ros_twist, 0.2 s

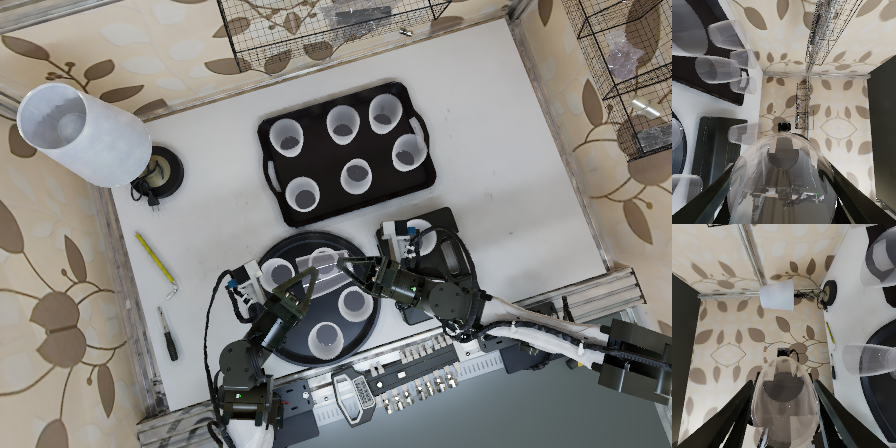R 258 49 253, 61 79 1, -4 4 -100, 62. L 256 111 258, 57 -82 -8, 5 -6 100, 74. Camera 254 64 974, 11 -3 -99, -29 -96 0

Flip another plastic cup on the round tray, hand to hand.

right_twist: {linear: {x: 0.000, y: 0.000, z: 0.000}, angular: {x: -0.01, y: 0.02, z: -0.01}}
right_gripper: {position: 0.022}
left_twist: {linear: {x: 0.004, y: 0.001, z: 0.005}, angular: {x: 0.00, y: 0.00, z: 0.00}}
left_gripper: {position: 0.033}
